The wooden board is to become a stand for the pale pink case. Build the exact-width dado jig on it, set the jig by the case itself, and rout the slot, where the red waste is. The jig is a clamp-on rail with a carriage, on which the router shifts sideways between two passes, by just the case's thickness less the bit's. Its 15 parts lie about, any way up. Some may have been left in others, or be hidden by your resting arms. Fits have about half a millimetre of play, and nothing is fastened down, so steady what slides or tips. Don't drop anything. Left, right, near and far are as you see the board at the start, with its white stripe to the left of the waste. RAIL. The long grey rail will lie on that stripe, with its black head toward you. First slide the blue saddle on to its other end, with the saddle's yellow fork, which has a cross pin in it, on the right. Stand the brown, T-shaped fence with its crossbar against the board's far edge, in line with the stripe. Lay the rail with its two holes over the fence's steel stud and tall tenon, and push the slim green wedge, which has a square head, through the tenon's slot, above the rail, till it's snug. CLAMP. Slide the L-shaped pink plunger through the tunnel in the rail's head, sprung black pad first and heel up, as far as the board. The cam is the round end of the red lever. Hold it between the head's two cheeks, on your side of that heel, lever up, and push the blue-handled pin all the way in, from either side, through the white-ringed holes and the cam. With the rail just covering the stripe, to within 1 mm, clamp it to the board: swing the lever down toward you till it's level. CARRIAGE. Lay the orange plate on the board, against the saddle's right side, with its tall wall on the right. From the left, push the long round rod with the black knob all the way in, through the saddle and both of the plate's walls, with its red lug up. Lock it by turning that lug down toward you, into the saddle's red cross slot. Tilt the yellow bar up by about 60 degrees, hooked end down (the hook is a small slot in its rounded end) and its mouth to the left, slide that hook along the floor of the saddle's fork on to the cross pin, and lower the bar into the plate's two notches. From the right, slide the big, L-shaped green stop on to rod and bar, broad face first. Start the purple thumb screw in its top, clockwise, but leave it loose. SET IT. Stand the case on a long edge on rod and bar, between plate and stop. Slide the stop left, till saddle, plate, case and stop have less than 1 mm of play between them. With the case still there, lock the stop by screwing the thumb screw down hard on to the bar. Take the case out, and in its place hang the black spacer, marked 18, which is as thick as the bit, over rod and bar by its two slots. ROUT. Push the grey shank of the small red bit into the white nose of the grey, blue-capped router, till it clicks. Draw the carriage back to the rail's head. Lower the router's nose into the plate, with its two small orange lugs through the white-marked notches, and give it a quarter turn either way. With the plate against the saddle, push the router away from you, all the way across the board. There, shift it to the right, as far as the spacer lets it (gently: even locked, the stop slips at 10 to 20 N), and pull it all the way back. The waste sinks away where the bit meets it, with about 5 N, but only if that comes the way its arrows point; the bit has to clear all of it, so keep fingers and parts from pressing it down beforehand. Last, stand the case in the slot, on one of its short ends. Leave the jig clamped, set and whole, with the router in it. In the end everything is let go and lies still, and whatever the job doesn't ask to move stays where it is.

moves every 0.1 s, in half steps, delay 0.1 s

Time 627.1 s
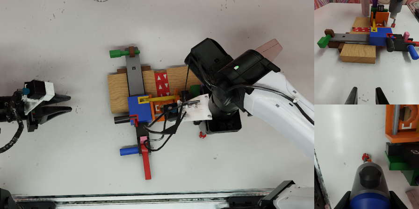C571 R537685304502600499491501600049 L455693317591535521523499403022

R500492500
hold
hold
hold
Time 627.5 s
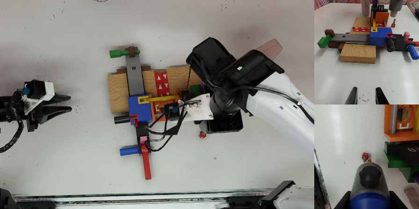C571 R537683304501600500491500600049 L455693317591535521523499403022

hold
R497504497
R496506493499500502490
R497510486
R496514484
R498518482499502504490
R497516486
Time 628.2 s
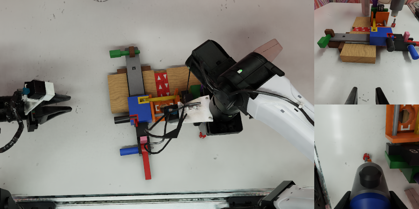C571 R536683302501600501490499600049 L455693317591535521523499403022

R498514492
R495512495
R497512495
R497512495
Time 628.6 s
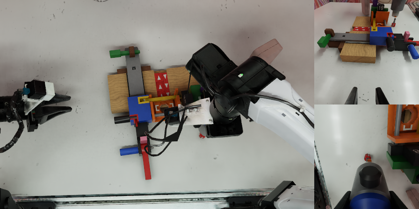C571 R536684302500600501491499600049 L455694317591535521523499403022

R497512495
R497510495
R497506497
R498502499
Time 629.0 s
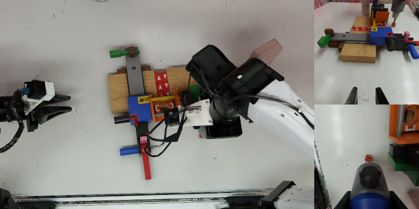C571 R536685301500600500491500600049 L455694317591535521523499403022

hold
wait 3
R500504500
R500506500
R500512500
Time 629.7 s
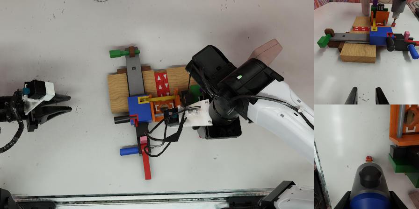C571 R536685301499600500492500600049 L455694317591535521523499403022

R498514500
R498516500
R496516501
R496514501
